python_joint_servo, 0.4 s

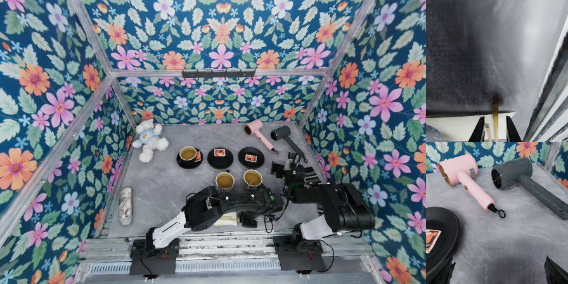R joints -1 85 18 45 6 6, 369 -323 80, 91 -10 -41, -12 -99 -3, 96. L joints -77 134 110 -80 -5 17, 106 -72 29, 2 27 -96, -100 7 0, 21. Camera -126 67 876, 64 -2 -77, -2 -100 0
right.servo_j([-0.010, 1.487, 0.310, 0.786, 0.099, 0.102])
right.gripper.move(0.096)
left.servo_j([-1.344, 2.342, 1.921, -1.396, -0.083, 0.290])
left.gripper.move(0.021)

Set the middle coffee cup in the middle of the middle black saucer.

right.servo_j([-0.008, 1.489, 0.308, 0.758, 0.106, 0.106])
left.servo_j([-1.282, 2.100, 1.780, -1.362, -0.042, 0.285])
left.gripper.move(0.022)
